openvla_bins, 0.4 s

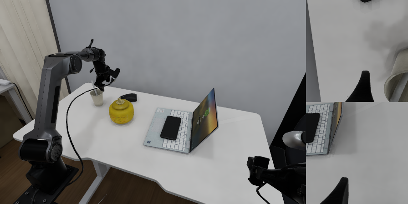R 269 145 358, 14 3 99, 96 23 -15, 100. L -281 -100 976, -6 57 82, -24 79 -57, 68. Camera 620, 0 -82 -58

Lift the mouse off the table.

128 128 128 128 128 128 255 148 136 141 110 143 48 207
